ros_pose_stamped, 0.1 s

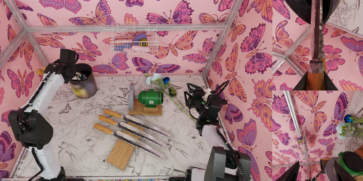R 401 -320 250, 95 29 -10, -11 0 -99, 61. L 492 361 289, 55 63 -55, -79 17 -59, 25. Camera -119 -51 882, 63 0 -77, -1 -100 -1
right_pose: {position: {x: 0.4014, y: -0.3197, z: 0.2504}, orientation: {x: -0.588, y: 0.452, z: -0.391, w: 0.544}}
right_gripper: {position: 0.0614}
left_pose: {position: {x: 0.4922, y: 0.3607, z: 0.2890}, orientation: {x: -0.643, y: 0.602, z: 0.018, w: 0.473}}
left_gripper: {position: 0.0248}

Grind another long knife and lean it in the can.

right_pose: {position: {x: 0.4014, y: -0.3198, z: 0.2503}, orientation: {x: -0.589, y: 0.452, z: -0.391, w: 0.544}}
right_gripper: {position: 0.0615}
left_pose: {position: {x: 0.4945, y: 0.3578, z: 0.2787}, orientation: {x: -0.629, y: 0.620, z: 0.034, w: 0.467}}
left_gripper: {position: 0.0000}
